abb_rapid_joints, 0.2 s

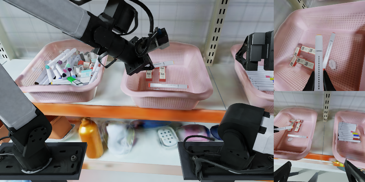R joints 55 8 53 -91 42 36, 108 -271 234, 84 3 -54, 3 -100 -1, 92. L joints -41 82 40 0 12 39, 272 -47 115, 43 -63 -64, -90 -23 -38, 13. Camera -246 -16 425, 78 2 -62, 1 -100 -2
T_ROB_R: MoveAbsJ [54.8,8.5,52.5,-91.0,42.1,36.4], vmax, fine, tool0;
T_ROB_R: g_MoveTo 91.7;
T_ROB_L: MoveAbsJ [-40.9,82.0,40.5,0.1,11.8,39.4], vmax, fine, tool0;
T_ROB_L: g_MoveTo 13.1;

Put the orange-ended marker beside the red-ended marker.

T_ROB_R: g_MoveTo 91.8;
T_ROB_L: MoveAbsJ [-45.7,94.2,43.0,6.8,18.1,53.6], vmax, fine, tool0;
T_ROB_L: g_MoveTo 0.0;
